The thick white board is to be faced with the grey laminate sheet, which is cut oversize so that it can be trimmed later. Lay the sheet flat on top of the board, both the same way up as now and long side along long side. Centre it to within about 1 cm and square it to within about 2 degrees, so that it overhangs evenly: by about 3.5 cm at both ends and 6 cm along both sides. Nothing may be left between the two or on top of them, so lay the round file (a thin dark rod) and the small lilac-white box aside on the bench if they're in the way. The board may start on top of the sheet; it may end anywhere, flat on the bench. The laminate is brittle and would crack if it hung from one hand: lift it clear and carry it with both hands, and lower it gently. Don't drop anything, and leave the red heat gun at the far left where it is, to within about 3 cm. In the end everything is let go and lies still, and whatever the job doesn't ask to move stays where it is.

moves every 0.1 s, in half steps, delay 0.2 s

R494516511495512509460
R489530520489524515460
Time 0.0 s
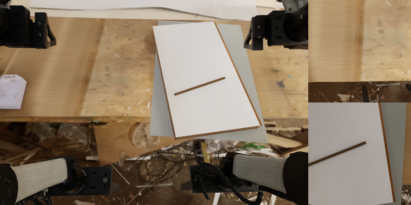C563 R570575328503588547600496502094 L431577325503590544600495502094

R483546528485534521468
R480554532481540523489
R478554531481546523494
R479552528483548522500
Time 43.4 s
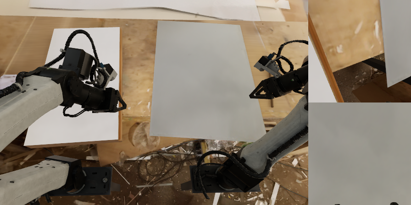C563 R598640329452587511583541537044 L474634309554584511584448486045

R539498452493524525500 L553500455493486466500
R549500439493530525500 L566512467496488469500
R544498437495530526500 L576524485500490472500
R533496442495526526500 L582530499500492474500
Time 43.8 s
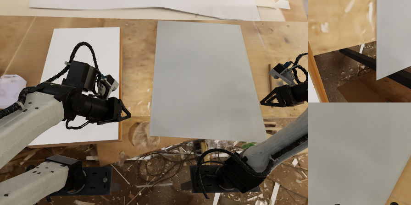C563 R607640321450585515585546526044 L478637302559580509580441496045

R523498445495526530500 L561512517506492478500
R514500454495522530500 L541494527511492480500
R503502460497520529500 L528478532517494482500
R496498469498516527500 L522480523514498486500
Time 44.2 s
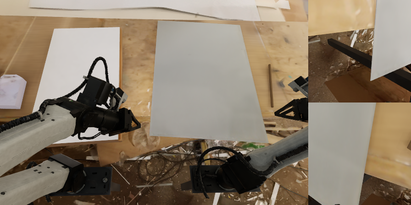C563 R616642309448582521585551511044 L486644297563577505577436503045

R483502485496512527500 L519484516513500488500
R473506498492508529500 L518486512511502489500
R467510505492504529500 L516486508511502489500
R465508505492504529500 L514486507510502492500
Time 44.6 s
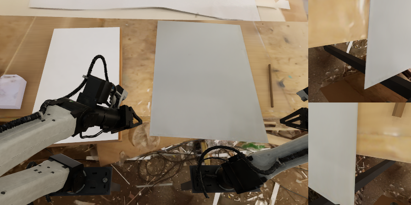C563 R618643303445580524582557503044 L488643299565575509575434504045

R467506505492506527500 L513486506506502493500
R465504505490506528500 L510488504504502494500
R464506506489508530500 L505492502
R464504506490508528500 L503496501
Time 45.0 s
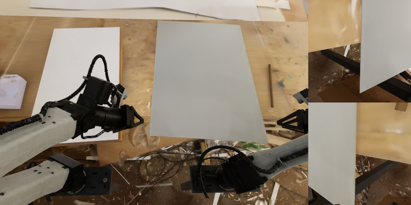C563 R616646302441577523580560501044 L489643300567573511573432502045

R466500507491506525500
R469494508492506523500
R471494508494504522500
R471494508494504522500
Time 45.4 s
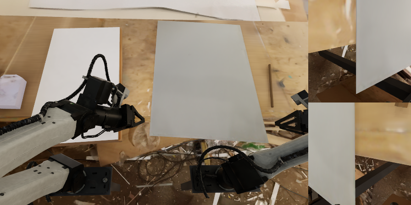C563 R615647302439576522578563499044 L490642300569572511572431501045

R471494508494504522500
R476494505495504519500
R486492503496504512500
R496490501498502505500
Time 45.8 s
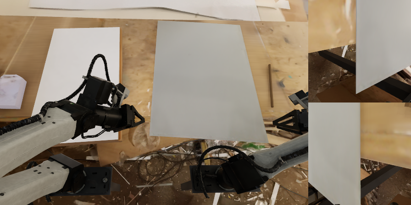C563 R613648303434572521574567498044 L490642300569572511572431501045

R501494502
hold
hold
hold
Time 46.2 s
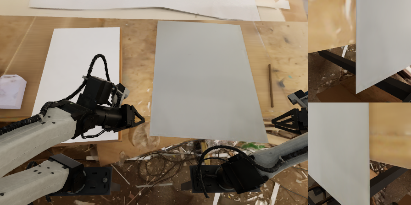C563 R611647303432570521571570496044 L490642300569572511572431501045

R491512504 L510510503
R481522506 L519522505
R471532508 L527532508
R467542509 L527542508
R472544511503502492500 L527544513
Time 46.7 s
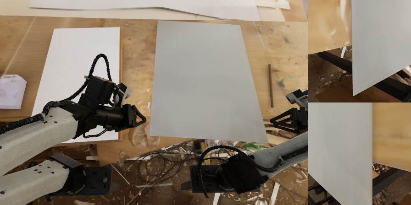C563 R609648304430569520570572496044 L492642300570571511571430500045

R477546513504504490500 L526542517504496505500
R491534510506504489500 L518530519506494504500
R504522509506502489500 L515528520506494504500
R512512508507502486500 L514526518506494504500
